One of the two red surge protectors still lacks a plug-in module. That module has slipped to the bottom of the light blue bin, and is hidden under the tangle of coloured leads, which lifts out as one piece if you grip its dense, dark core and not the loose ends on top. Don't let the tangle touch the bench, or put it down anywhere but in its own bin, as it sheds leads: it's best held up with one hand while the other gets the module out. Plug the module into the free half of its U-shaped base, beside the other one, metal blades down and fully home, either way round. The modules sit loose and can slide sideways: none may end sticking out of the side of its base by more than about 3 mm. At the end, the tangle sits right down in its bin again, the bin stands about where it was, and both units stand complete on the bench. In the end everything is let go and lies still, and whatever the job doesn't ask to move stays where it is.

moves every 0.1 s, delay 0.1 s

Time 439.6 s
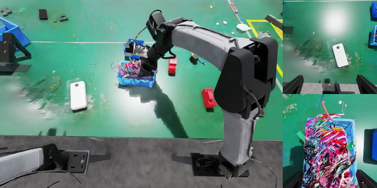C564 R494623343447585503506501600092 L407568311499589546600501500092

R494509500
R495512500
R495514499
R495516499498502500500
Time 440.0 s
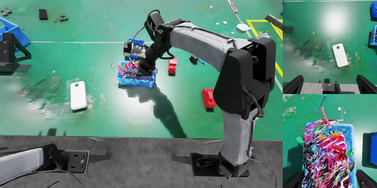C564 R492623343446584504506499600092 L407568311499589546600501500092

R496517499498503500500
R498514499498503500500
R499511500498503500500
R500509500
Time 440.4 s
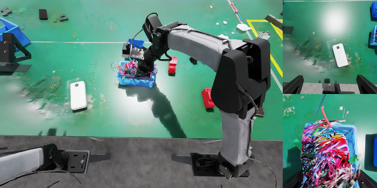C564 R491625343446584504506499600092 L407568311499589546600501500092

R500509500
R500507500
R501506500
R501506499
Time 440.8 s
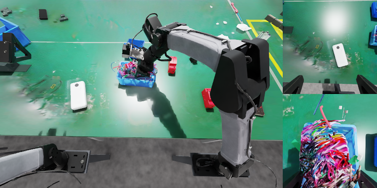C564 R490626343446584504507500600092 L407568311499589546600501500092

R501506499
R500503499
hold
hold
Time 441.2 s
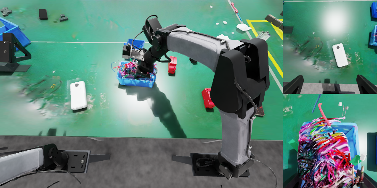C564 R490627343446584504508501600092 L407568311499589546600501500092

hold
R501500499500499500493 L500500500500500500493
R501500499500499500493 L500500500500500500493
R501500499500499500486 L500500500500500500486
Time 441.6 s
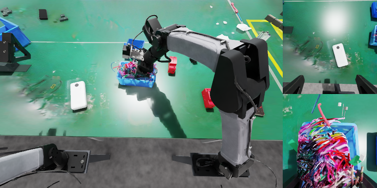C564 R490627343445584504509501600088 L407568311499589546600501500088

R501500499500499500486 L500500500500500500486
R500499500500499500486 L500500500500500500486
R501499500500500500486 L500500500500500500491
R501487500500500500486 L510504503
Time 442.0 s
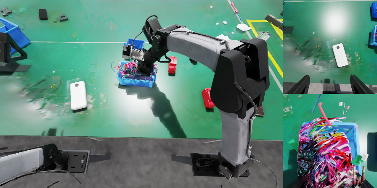C564 R490627343445584504509501600072 L407568311499589546600501500069

R500476500500500500486 L519508505498500500500
R500463500500500500486 L530514509497500500500
R500451502501500500486 L533515511497499500500
R499447503502500501493 L531516513497497501500
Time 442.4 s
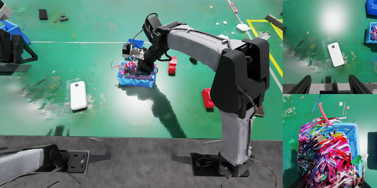C564 R491624342446584502509503600067 L415571312502590543600500496066

R502448501502500501493 L530516514498495501500
R506452497501500500493 L531516515498494501500
R509454495 L532517515498494501500
R509461496 L522512513499494501500
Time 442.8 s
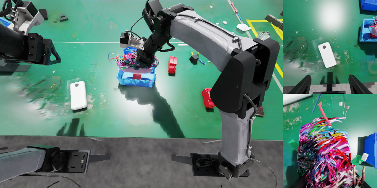C564 R491612343446584503508502600067 L428577316503592538600500493066

R520469494 L522512512499495501500
R532477490 L525512512500495501500
R543476488 L533516514499497501500
R536466492505500503490 L525513512499496501500
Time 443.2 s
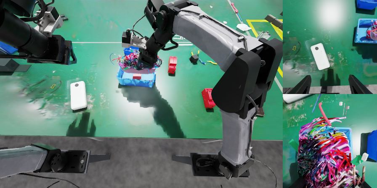C564 R495612340449586498508507599067 L437582318502594535600500494066

R534456494509499505490 L524512513499495502500
R534456491510498506490 L526511513500496501500
R539462486508498506490 L534511515500497501500
R531465492508498506490 L526505514502497500500
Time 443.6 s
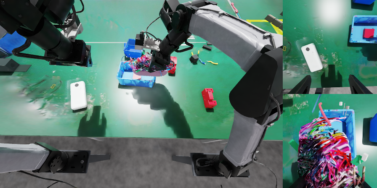C564 R508610337451587498509507599067 L447589321501596529600501493066

R531466494508498506490 L527503516502497500500
R532468491508498506490 L529503516502497500500
R538469485507498506490 L537506518501497500500
R530468488507498506490 L528505513
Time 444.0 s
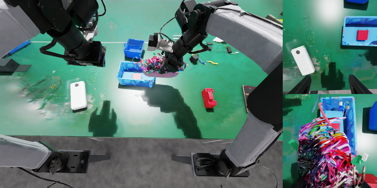C564 R519609335450587499509507599067 L457593324501596527600501493066

R530468489507498506490 L527506513501497500500
R530470486507497506490 L529506514501497500500
R537473481505497505490 L537508516500498501500
R531473484505498504490 L528507512
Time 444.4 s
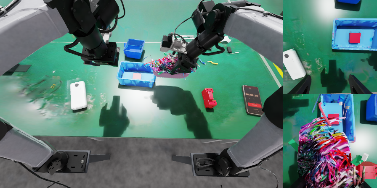C564 R530608334449586501510504599067 L467597328502597525600500493066

R530473484505497504490 L526509510499498501500
R529474481504497504490 L526509510498498501500
R534476477503497505490 L534511512
R528475480503498504490 L527510506497499502500
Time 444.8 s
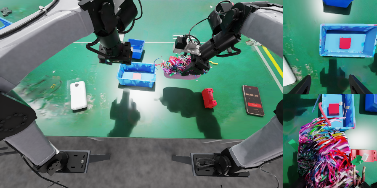C564 R541607332448586502509503600067 L478601333503597524600499493066

R522475481503498504490 L521518501496499503500
R515476482503497504490 L515519500495499502500
R513477481503497504490 L514522501495499502500
R513477482503498504490 L515521501495499501500
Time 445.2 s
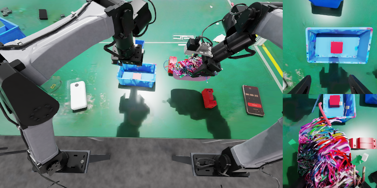C564 R549607330448586503509502600067 L486607335502598522600500492066

R509477484503499504490 L513514500497499500500
R503476486502499504490 L510511498498500500500
R499477486502499504490 L507509498
R498477487502499504490 L506511498498500499500
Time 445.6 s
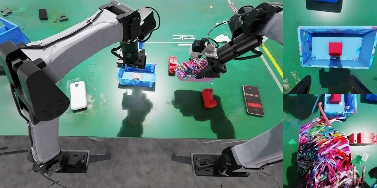C564 R553607329448586503508501600067 L488613335500598519600502492066

R498477488502500504490 L505514498497500500500
R498477488502500504490 L504517497496500500500
R498480490501500503490 L503518496496500501500
R499486493 L503518496496500501500
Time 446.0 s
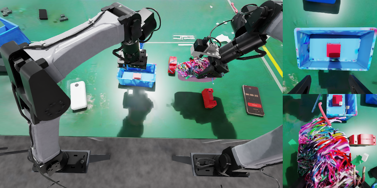C564 R553604327447585504507500600067 L489614336501598519600500492066

R499494497 L502517496496500501500
R500498501 L502514496497500501500
R501498504 L501512495497500501500
R501499504 L501509496497500501500
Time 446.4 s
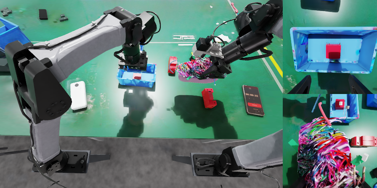C564 R552602324445584502507502600067 L489617336501598518600501492066

R501499504 L502508496
R500500503 L502507496
R500501503 L502507496
R500501502 L501506496
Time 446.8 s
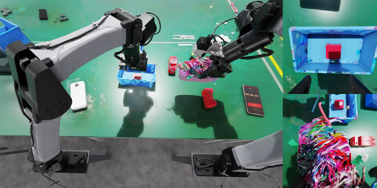C564 R552601325445584503507501600067 L489618336501598517600501492066

R500502502 L501503496
R500502501 L500500497
R500502501 L500500498
R500502501
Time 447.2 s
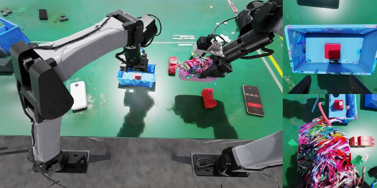C564 R552601325445584504507500600067 L490619335501599516600501492066

R500502501
R500502501
R500502501
R500502501 L502508508499500500500
R500502501 L505517515498501500500
R500502501 L506526520497501500500
R500502501 L504527518
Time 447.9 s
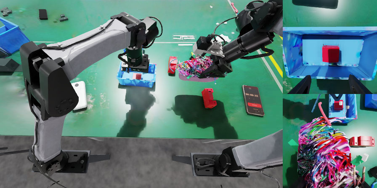C564 R552601325445584504507500600067 L492623337500599514600501492066

R500502501 L501519515
L500513514
R500502501 L500511513502502497500
L500513511502502498500
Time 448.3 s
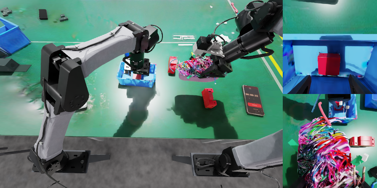C564 R552601325445584504507500600067 L493631339499599511600502492066

L498516508
L496515506
L496513505
L496511505
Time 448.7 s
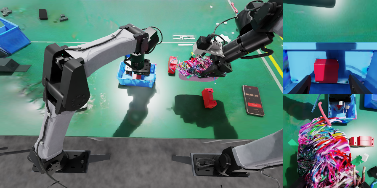C564 R552601326445584504507500600067 L493634340500599511600501492066

L496512506
L495513505
L495514505
L495511505
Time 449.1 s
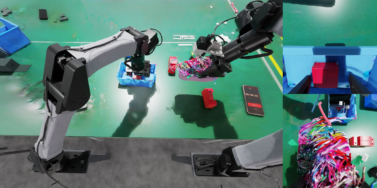C564 R552601326445584504507500600067 L494636340500599512600501491066

L495507505
L495505505
L495504505
L494504504
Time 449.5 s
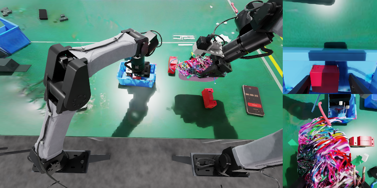C564 R552601326445584504507500600067 L494638340500599512600501491066

L494504504
L495503503
L498501502
hold
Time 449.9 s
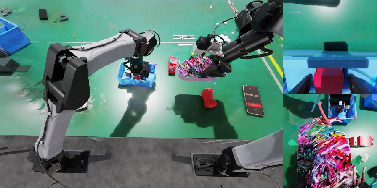C564 R552601326445584504507500600067 L492639341500599512600501491066

hold
hold
hold
L500500499500500500493
L500500499500500500493
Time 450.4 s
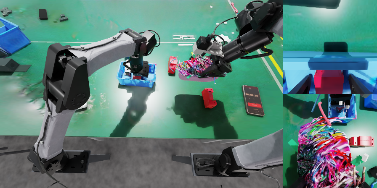C564 R552601326445584504507500600067 L492639342500599512600501490064

L500500499500500500486
L501499500500500500486
L501499500500500499486
L501498500500500499486
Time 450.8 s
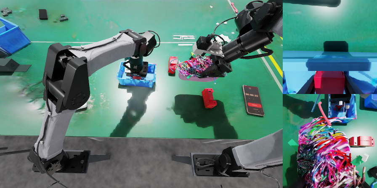C564 R552601326445584504507500600067 L492639341500599512600501490046

L501487503502500499486
L501475506503500498486
L502460509504500497493
L503446513506500495493
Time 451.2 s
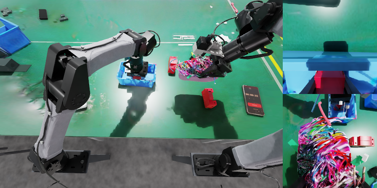C564 R552601326445584504507500600067 L492638342501599512600500490042

L501445512506500496493
L495446503505499496490
L492444496504498496490
L492448494504498496490
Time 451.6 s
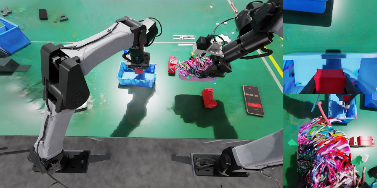C564 R552601325445584504507500600067 L494628345505598517599497490042

L492446482502493492490
L491447471501488488490
L491456470500487488490
R493500502 L494464467499485487490
